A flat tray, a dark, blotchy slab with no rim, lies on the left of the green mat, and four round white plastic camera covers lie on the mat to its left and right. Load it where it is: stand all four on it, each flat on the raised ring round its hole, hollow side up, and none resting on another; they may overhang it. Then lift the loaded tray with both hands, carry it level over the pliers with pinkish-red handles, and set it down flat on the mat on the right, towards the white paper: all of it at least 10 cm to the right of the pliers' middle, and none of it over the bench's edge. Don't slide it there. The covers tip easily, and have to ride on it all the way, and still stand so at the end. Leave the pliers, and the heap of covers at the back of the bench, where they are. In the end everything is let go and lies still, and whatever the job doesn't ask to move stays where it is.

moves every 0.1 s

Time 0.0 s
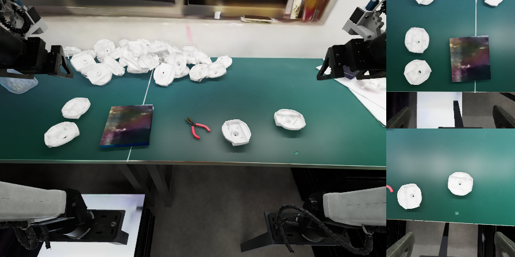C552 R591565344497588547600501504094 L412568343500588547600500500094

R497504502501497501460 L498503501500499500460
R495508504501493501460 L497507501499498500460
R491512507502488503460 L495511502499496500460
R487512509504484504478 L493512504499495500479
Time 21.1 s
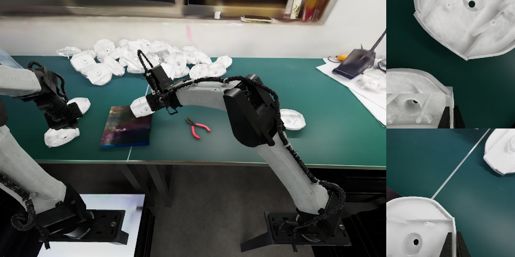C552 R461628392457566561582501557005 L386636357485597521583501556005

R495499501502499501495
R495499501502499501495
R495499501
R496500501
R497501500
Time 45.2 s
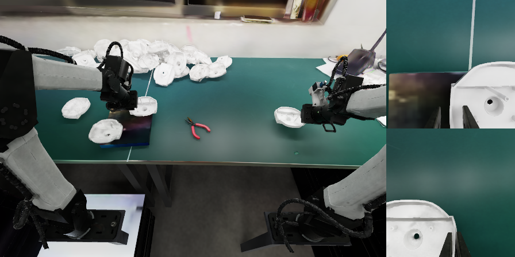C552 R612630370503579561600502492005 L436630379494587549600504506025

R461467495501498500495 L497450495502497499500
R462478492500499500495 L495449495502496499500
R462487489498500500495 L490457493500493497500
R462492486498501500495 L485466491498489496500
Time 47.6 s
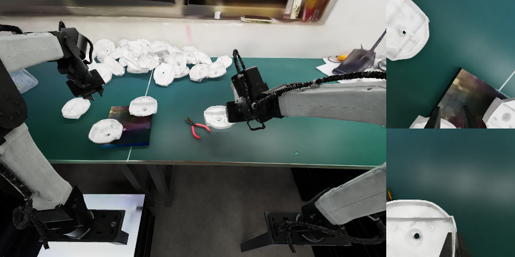C552 R537618364487578561598503518005 L409614376487594530579492560025

R467494498501502498495 L480495491493484494500
R476495497 L484496491494487495500
R478495497501503498495 L484496490493487495500
R477495499500504498495 L484497489493486495500
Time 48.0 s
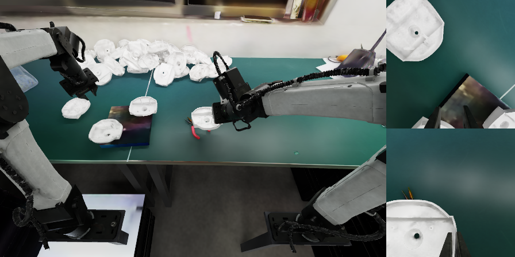C552 R525618362485578560598503521005 L404614377487596526571491569025

R468494499500502498495 L480496489493484494500
R476495498 L484496489493486495500
R479496497500502497495 L485496488493486495500
R477496498500503497495 L485497488492486495500
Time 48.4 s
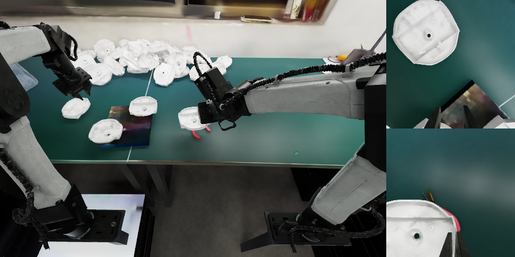C552 R514617362483579559597503524005 L398614377488597522562490578025

R468496498501502497495 L482497488492484494500
R477496497501502497495 L485497487493486495500
R479497497501502497495 L485497486492486495500
R478496498500503497495 L486497486492486494500
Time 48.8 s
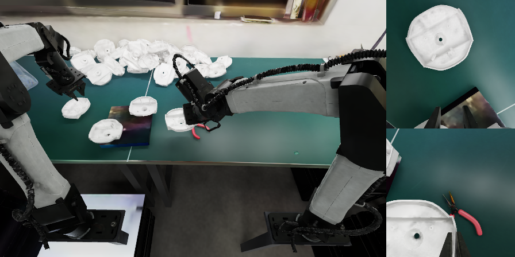C552 R502617360481578559596503527005 L393615377489598517552491585025

R469496499501502497495 L483496488492484493500
R477497498501502497495 L487497486492486494500
R479498497500502496495 L487498484491486494500
R478498498500502496495 L488498484491486494500
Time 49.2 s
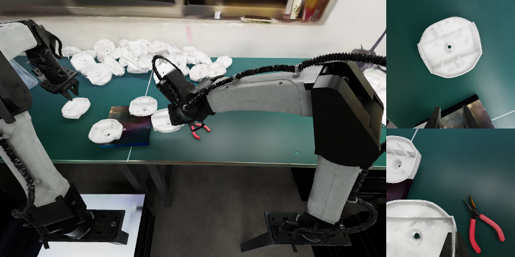C552 R490616360479578558595504530005 L387615377491599513542491591025

R470497499501501496495 L484498485491484493500
R479499497501501496495 L488498484492486494500
R479502496500501496495 L488498483491486494500
R478503498500502495495 L488499483490486493500
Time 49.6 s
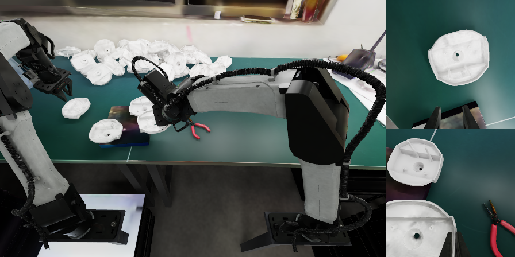C552 R478615359476578558594504534005 L382615377493599510530493595025

R471504500501501496495 L486500485490484493500
R480504499501501496495 L489501482491487494500
R488511499500502495495 L494506480491488494500
R494515503500503495495 L497509482491490494500
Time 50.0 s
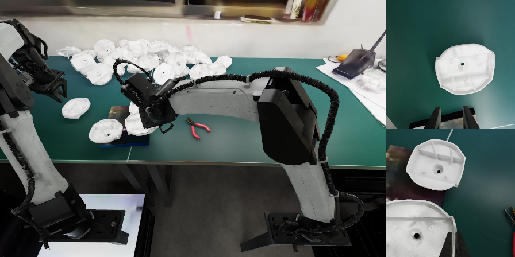C552 R468617358475578557593504536005 L377617376496600506520495598025

R494517506501503496495 L497511485492491494500
R496517504501503496495 L497512486492491495500
R496513503501503497495 L497508486493492496500
R495507503502503498495 L498504487494493496500
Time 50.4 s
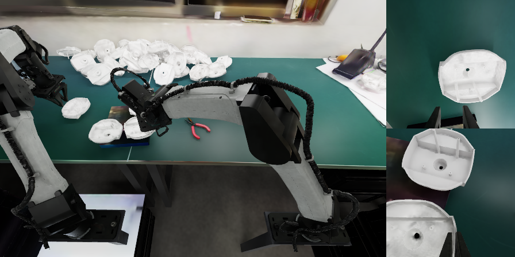C552 R465623359476580556593502536005 L376621376499600503515497599025

R496504504503503498495 L498503488495493497500
R499502504503503498495 L499502488495494497500
R501503504502503498495 L500500489495495497500
R503504504502503498495 L501500489495496497500
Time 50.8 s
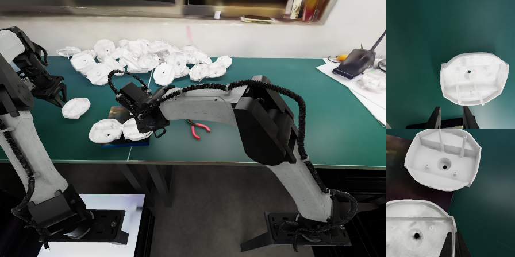C552 R463625358476580556593502537005 L375622375499600502513498599025

R503504505502503498495 L501500490495496497500
R503505504502503499495 L501499490495496498500
R503505504502503499495 L501498490496496498500
R503505504503503499495 L501497489496497498500
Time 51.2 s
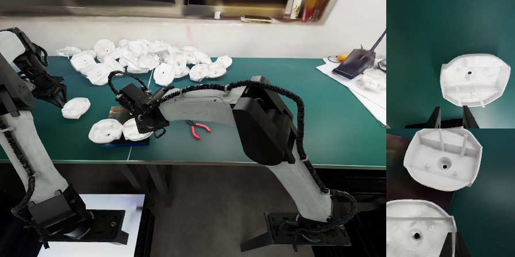C552 R463625359476579556593502537005 L375623375500600501511499599025

R504505504502503499495 L502497490496498498500
R505506504502503498495 L502498493497499499500
R506507503502503498495 L502499496
R506507503502503497495 L502501497
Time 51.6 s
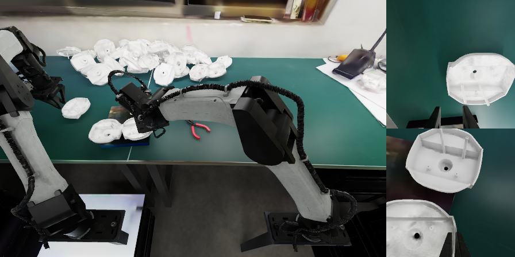C552 R462625359475579556593503537005 L375622373501600499509501600025

R506507503502503497495 L502501499
R507507503502503497495
R506507502501503497495
R505505501501502498495
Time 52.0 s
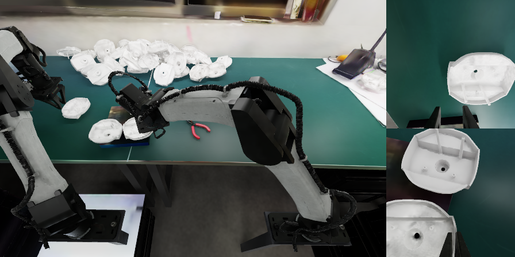C552 R463626360477578558594501535005 L375622373501600499509501600025

R503504500
R502503499
hold
hold
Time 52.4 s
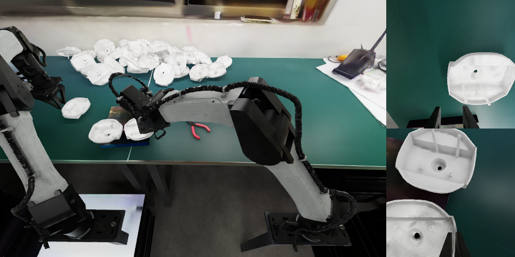C552 R464627360479578558594500534005 L375622373501600499509501600025

hold
hold
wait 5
R500502500
R500504500
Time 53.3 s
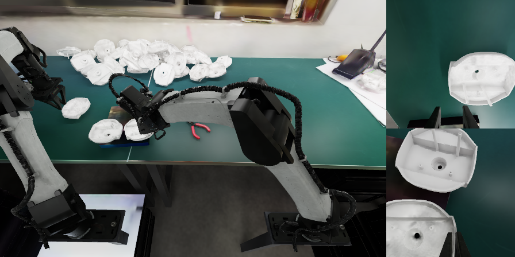C552 R464627359479578558594500534005 L375622372502600498509502600025

R500504500500500500521
R499502500500500500521
R499501501500500501515
hold
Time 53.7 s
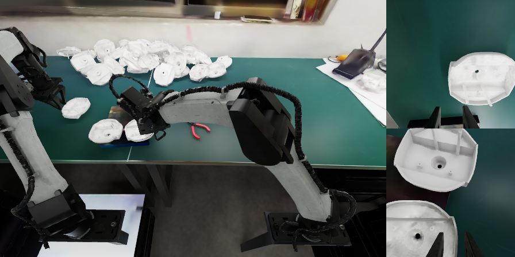C552 R464628359479578558594500534025 L375622372502600498509502600025

hold
hold
R501495499 L498509498
R501489498 L498519496
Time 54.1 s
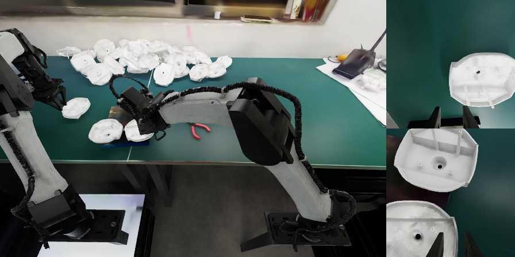C552 R464628360479578559594500534025 L376625371502600496509503600025

R502481497 L498522497
R502473495 L496515503504501503500
R502462493 L493509508506501504500
R501451492 L493507509506501504500
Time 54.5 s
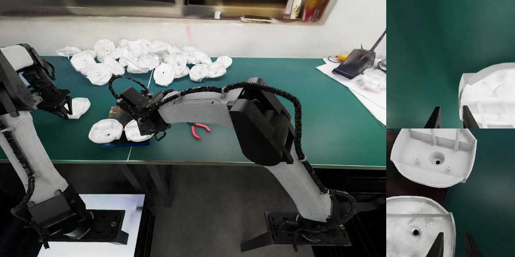C552 R465627358481580557594498534025 L377634369504600493509506599025

R503439492501497503500 L494506509506501504500
R507430491502494504500 L494507508505500503500
R511434496503487506500 L495503507504500503500
R512442500504480508500 L495497507504501503500
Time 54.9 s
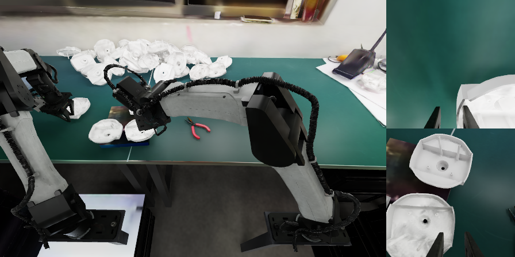C552 R466617356476579556592499540025 L376637370502600495509504599025

R513463504505475508500 L496495506504500502500
R510478512505472509500 L497495504503500502500
R506484516506471510500 L497495504
R501481516507469512500 L497494504
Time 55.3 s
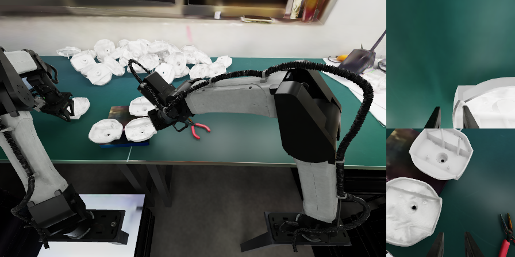C552 R473620358464580548581501558025 L376638370502600496509504600025

R497474514509467515500 L497494504
R495469513510466516500 L498494503
R495467513510465517500 L498494503
R495468512510465517500 L498494503
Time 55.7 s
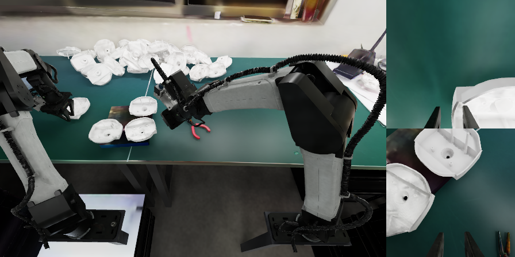C552 R476624361450577539566505575025 L376638371501600497509503600025

R496469510511465516500 L499495502
R497472508511464516500 L500496500
R498475505510466515500 L500497499
R498481503509468513500 L500498499
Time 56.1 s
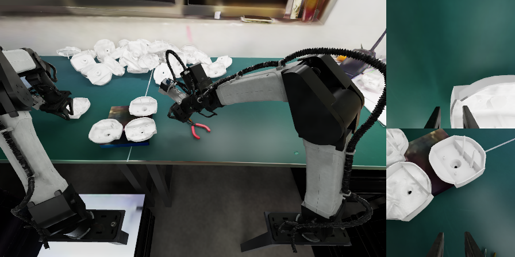C552 R478621367431568526540506591025 L375636371500600499509501600025

R498488501507472511500
R496491498505478508500
R495489499504481508500
R495483502505482509500
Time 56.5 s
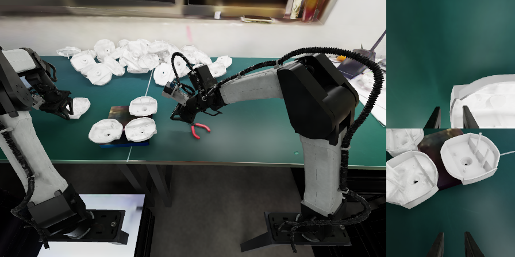C552 R479624366425565514524506597025 L375636372500600499509501600025

R497482505505482509500
R501485506504483508500
R502487503503484507500
R500487500502487506500
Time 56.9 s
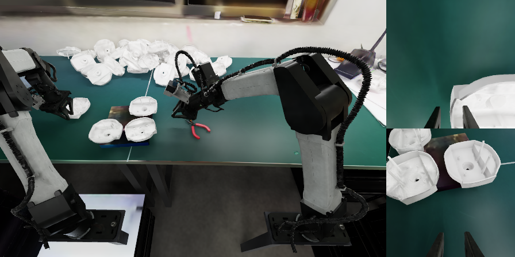C552 R480624368422562508513503599025 L375636372500600499509501600025

R498486497501490505500
R497484497500492505500
R497484499500494505500
R497484500500495505500
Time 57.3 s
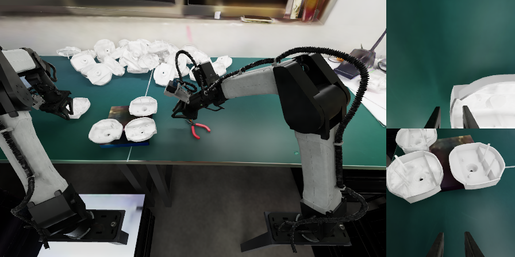C552 R479623368420560505508502600025 L375636372500600499509501600025

R498487500500496504500
R500492499499497503500
R501496498
R500498499
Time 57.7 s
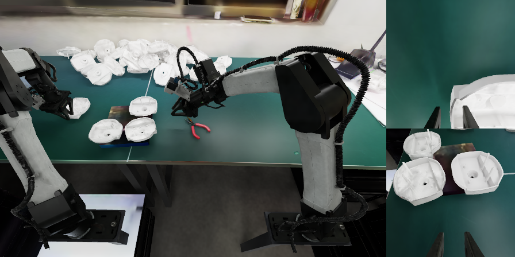C552 R479620368418558502505503600025 L375636371500600499509501600025

hold
hold
hold
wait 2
L500500500500501500474
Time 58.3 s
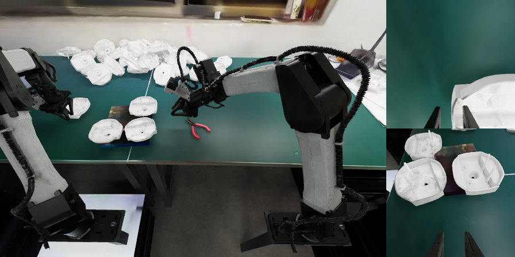C552 R479620368418558502504503600025 L375636371500600498509502600017

L500500500500501500474
L500500500500500500492
L500500501500500500495
L500500500500500500495
L500500501500500500495
L500491500
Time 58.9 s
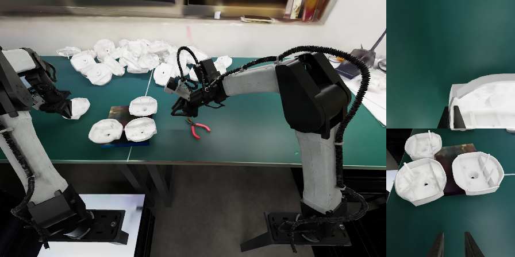C552 R479620368418558502504503600025 L375636371500600498509502600005

L500481501
L506470501500503500495
L511462502501507500495
L524465500500513499495
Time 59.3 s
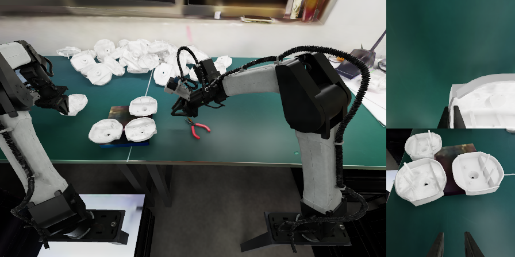C552 R479620368418558502504503600025 L375630371500600498512502599005

L534467499500518499495
L545473501501522499495
L549479502501525499495
L550487500500526498495
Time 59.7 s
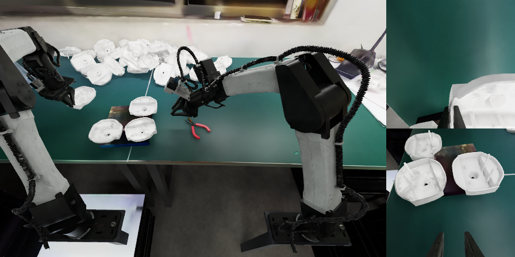C552 R479620368418558502504503600025 L387621372499600499533501595005

L549493497499526498495
L549498496499525497495
L547500496499524497495
L535499499500518498495
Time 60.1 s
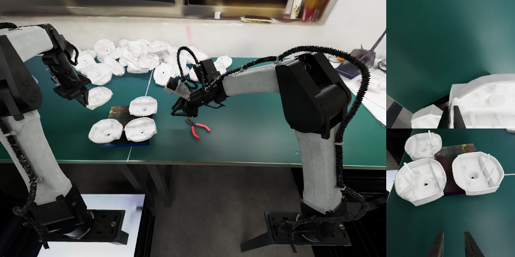C552 R479620368418558502504503600025 L401619371500600497555502583005

L527507498501513498495
L521513497501509498495
L519517497502507498495
L516515505505506498495
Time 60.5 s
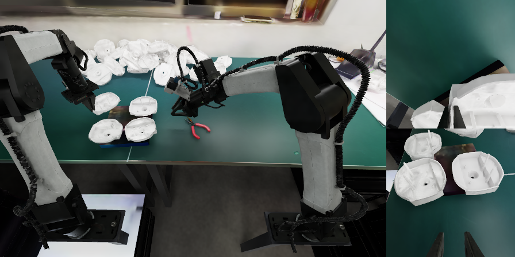C552 R479620368418558502505503600025 L406623366501600493562505578005

L516512509506506499495
L514508511507505499495
L513506510507504499495
L510506509506503498495
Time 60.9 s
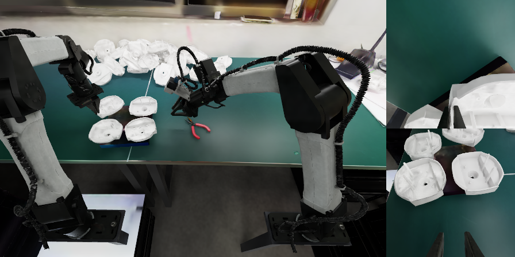C552 R479620368418558502505503600025 L408626366501600493565505576005

L508506509506502498495
L507506509505501498495
L507507508505501498495
L507506508505501498495
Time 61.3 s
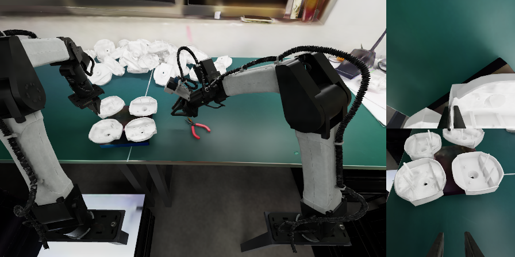C552 R479620368418558502505503600025 L408627367500600494566504575005

L508507507504501498495
L508505508504501498495
L507504508504501498495
L508504507504501498495
L508504507504501498495
L508504507504501498495
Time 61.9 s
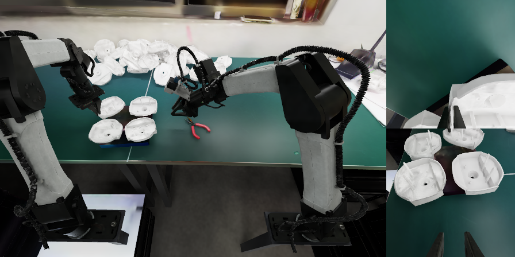C552 R479620368418558502505503600025 L408628367500600495566504575005

L508503507504501498495
L507502506504501498495
L505500505503500498495
L503499504
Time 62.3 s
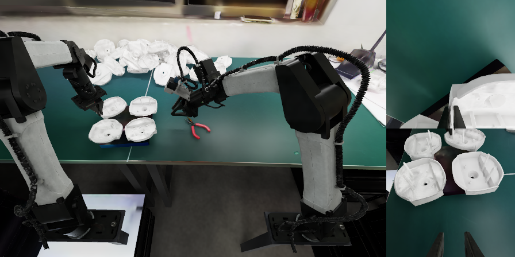C552 R479620368418558502505503600025 L410630368501600497567502574005

L501498502
L501498501
L500498500
hold
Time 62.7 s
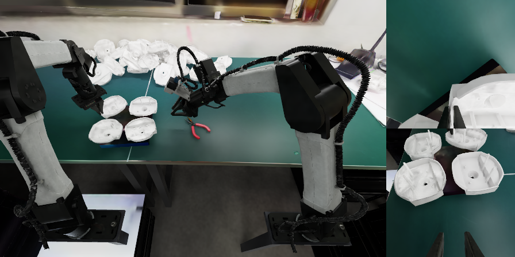C552 R479620368418558502505503600025 L410629369502600498567500574005

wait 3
L500503499
L500506499
L500506499500500500521
L500505500500500500521
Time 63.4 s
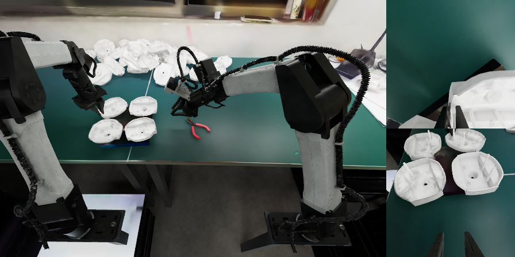C552 R479620368418558502505503600025 L410630368502600498567500574017

L500504500500500501516
L499503501
L499503500
L500503500
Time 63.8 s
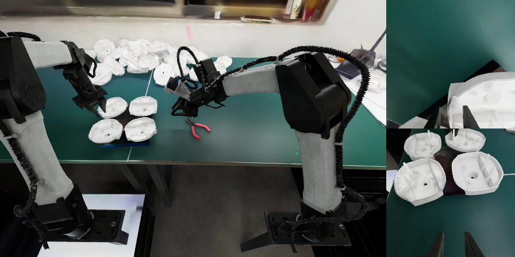C552 R479620368418558502505503600025 L410630369502600499567500574026

L500502499
R499501499500500500475 L500495499
R499502499500500500475 L500488499
R498503499500500500491 L500477500
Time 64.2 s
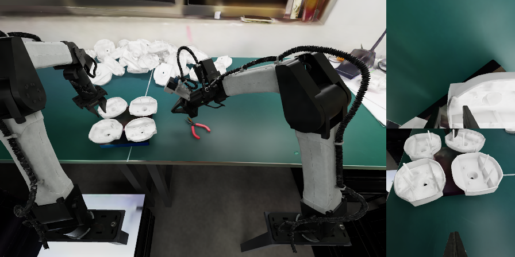C552 R479620368418557502505502600000 L410630369502600499567500574026

R498504499 L500466500
R498505499 L499455499501503500500
R498507499 L499451495502506499500
R497508498 L498462490505512499500
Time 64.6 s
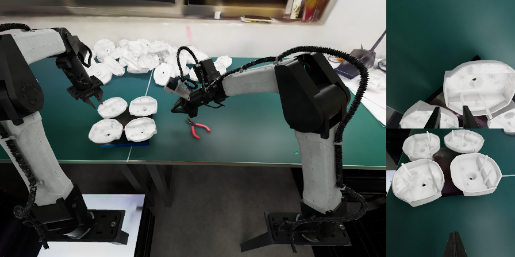C552 R479620369418557503505502600000 L410619371501600504569496573026

R496508498 L496475488507518499500
R495507497 L496491487509523498500
R494507496 L494503491511524498500
R493507495 L491508498514525498500
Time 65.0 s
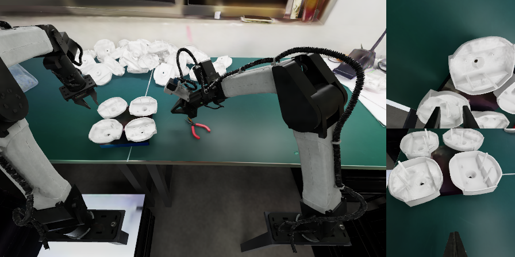C552 R478622369418557503505501600000 L410616364505599510581491558026

R492506495 L491507505517526499500
R492507495 L492505508520527499474
R493507495 L492503510521528499474
R493507496 L492502510521528499492
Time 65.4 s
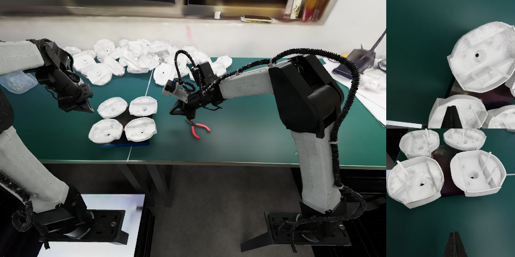C552 R477623368418557503505502600000 L408619362511597521591482536000

R492507496 L492502511522528499500
R491507495 L493503509522528499500
R491507495 L494502509522528499500
R491506496 L495501509522528499500
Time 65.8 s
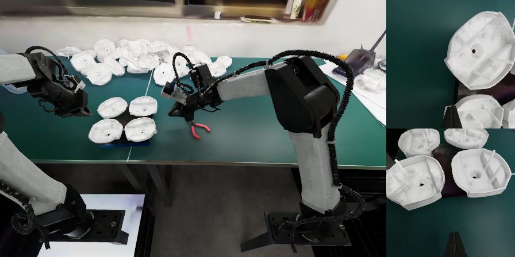C552 R475625368418558503505502600000 L405623361520592532596475510000

R491506496 L495500509522528499500
R491506497 L496500508522529499500
R491507496 L496500507523529499500
R490507496 L496501506523529499500
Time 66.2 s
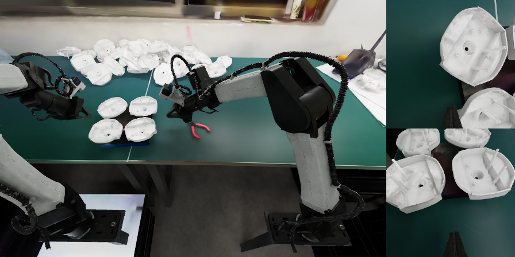C552 R474626368418558503505502600000 L403624361531586541595474483000

R490507496 L497504504522529498500
R490507497 L498506503521529498500
R490507497 L499511502520529497500
R490507497 L500514499519529496500
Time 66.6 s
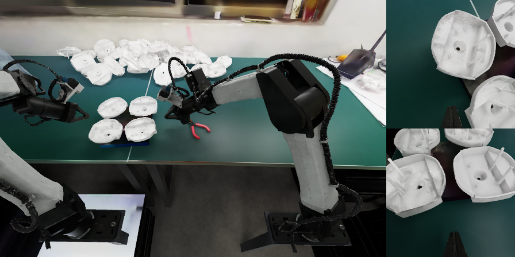C552 R472628367418558503505502600000 L401625361543577547587479455000

R490507497 L500513498519528496500
R489507497 L499511498519528496500
R489507497 L499507498519528495500
R488507497 L500506498518528495500
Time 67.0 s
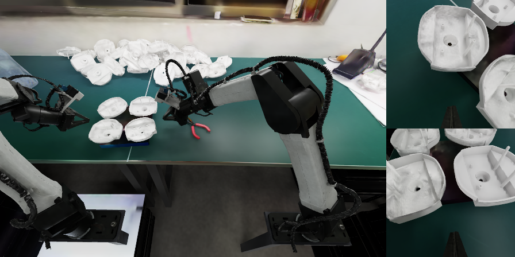C552 R469630367418558503505502600000 L399630361555570546572489432000

R489507497 L502506496518527494500
R489507498 L512512498516525493500
R489507498 L519516500514522492500
R491506498 L519513501510516492500
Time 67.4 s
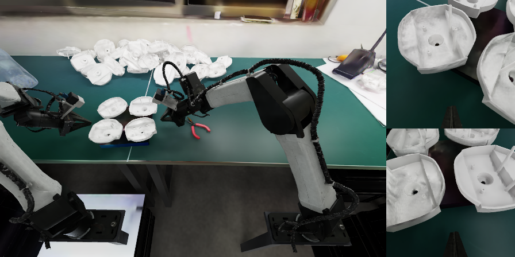C552 R467632368418558503505502600000 L400635362565563542554500416000

R488508497 L517510503506510493500
R486510497 L517506506503506493500
R487509497 L514505506502503493500
R488509497 L512508506501501494500
